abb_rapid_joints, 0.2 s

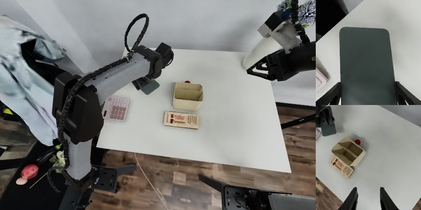R joints 4 97 108 -76 -22 -25, 373 -219 284, 36 40 -84, 58 -80 -13, 35. L joints -29 129 106 -61 -32 -74, 444 163 80, 35 41 -84, 73 -68 -4, 82. Camera 97 12 614, 38 10 -92, 12 -99 -6
T_ROB_R: MoveAbsJ [4.2,97.3,108.1,-76.1,-22.0,-24.8], vmax, fine, tool0;
T_ROB_R: g_MoveTo 35.1;
T_ROB_L: MoveAbsJ [-29.2,128.9,106.3,-60.9,-31.9,-73.7], vmax, fine, tool0;
T_ROB_L: g_MoveTo 82.0;

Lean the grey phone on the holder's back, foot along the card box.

T_ROB_R: MoveAbsJ [6.7,101.7,111.2,-72.8,-31.4,-20.8], vmax, fine, tool0;
T_ROB_R: g_MoveTo 36.4;
T_ROB_L: MoveAbsJ [-31.9,116.8,95.3,-45.5,-31.5,-60.7], vmax, fine, tool0;
T_ROB_L: g_MoveTo 41.4;
